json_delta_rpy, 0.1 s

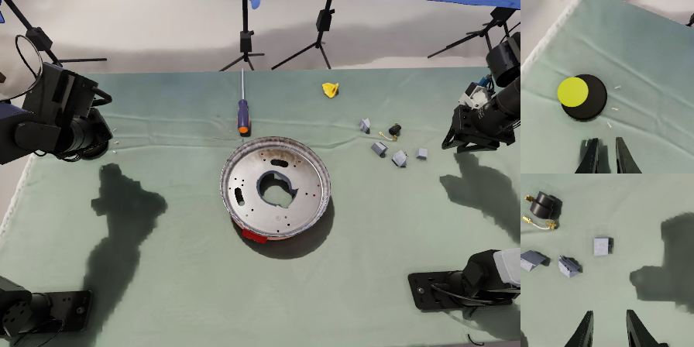R 286 -454 108, 3 0 -100, -31 -95 -1, 32. L 345 347 108, 58 25 -77, 43 -90 4, 18. Camera -9 12 589, 45 -5 -89, -5 -100 3

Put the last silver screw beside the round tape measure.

{"right": {"rotation": {"roll": 0.3, "pitch": 0.0, "yaw": 0.0}}, "left": {"position": {"x": -9.4, "y": 2.8, "z": -2.0}, "grip": 0.20}}
